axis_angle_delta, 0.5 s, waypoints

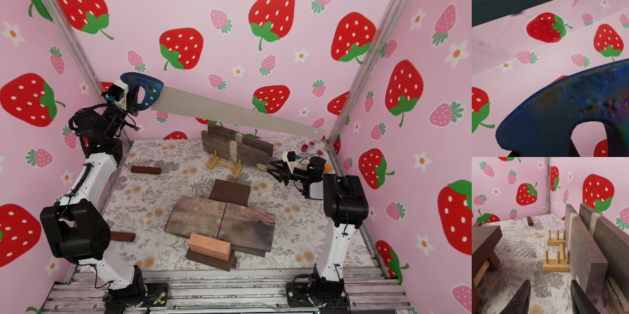R 452 -184 146, 39 92 -3, 92 -39 -2, 43. L 497 295 519, 80 -41 45, -15 -84 -52, 27. Camera -122 -29 871, 66 0 -75, 0 -100 0

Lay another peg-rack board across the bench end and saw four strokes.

right position: 4.9 -2.4 -2.2; rotation: 0.36 -0.27 -0.89 3.1; gripper: 4.2
left position: 0.0 0.0 0.0; gripper: 0.0
